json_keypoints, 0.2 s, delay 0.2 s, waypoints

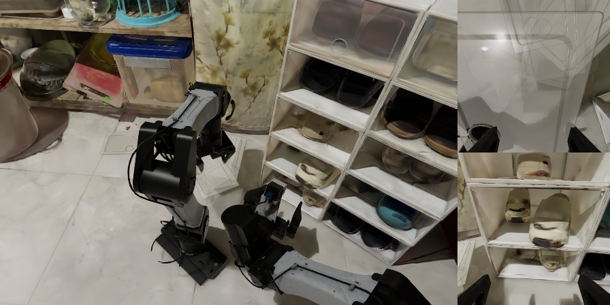R 196 178 165, 98 16 -11, 17 -99 1, 94. L 179 404 128, -1 0 -100, 93 -37 -1, 69. Camera -196 5 786, 50 45 -74, 67 -74 0
{"right": {"points": [78.5, 158.3, 178.6, 186.7, 234.1, 164.3, 205.6, 121.7, 165.5]}, "left": {"points": [179.7, 403.6, 248.1, 220.3, 386.9, 127.8, 137.4, 420.4, 128.4]}}

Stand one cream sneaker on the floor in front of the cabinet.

{"right": {"points": [134.7, 160.5, 161.7, 245.5, 231.8, 143.7, 259.8, 118.4, 146.1]}, "left": {"points": [179.3, 403.3, 248.1, 215.1, 388.4, 127.8, 141.8, 418.5, 128.4]}}
